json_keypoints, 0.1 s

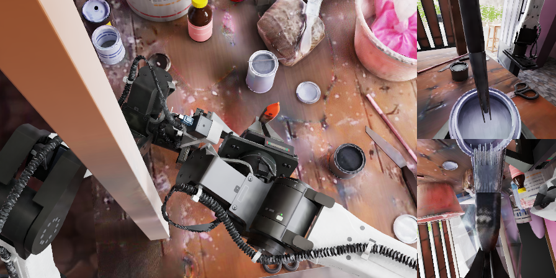R 278 -23 240, 85 -6 -53, 20 95 22, 6. L 268 8 103, -24 -96 -15, -97 24 -1, 56. Camera 21 30 956, 31 3 -95, 8 -100 0
{"right": {"points": [176.0, -16.5, 302.8, 275.0, -35.8, 236.6, 280.4, -10.8, 242.4]}, "left": {"points": [296.2, 123.3, 120.5, 230.8, 17.2, 102.3, 305.0, -1.2, 103.4]}}

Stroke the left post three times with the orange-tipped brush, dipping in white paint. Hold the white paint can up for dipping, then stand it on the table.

{"right": {"points": [174.3, -16.4, 306.2, 274.3, -29.6, 240.4, 278.0, -10.5, 245.3]}, "left": {"points": [296.4, 123.8, 117.5, 252.0, 12.6, 98.0, 287.8, 4.4, 97.6]}}
